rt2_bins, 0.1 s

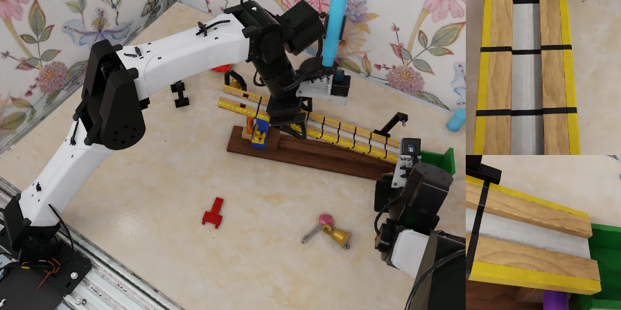R 496 -217 50, 85 15 -51, 31 -92 24, 36. L 467 1 119, 14 -48 -87, -95 -30 1, 73. Camera -7 -140 714, 46 30 -83, 54 -84 -1

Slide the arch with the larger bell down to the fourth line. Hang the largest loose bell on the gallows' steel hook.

0 128 128 128 128 128 128 155 128 128 128 128 128 128 54
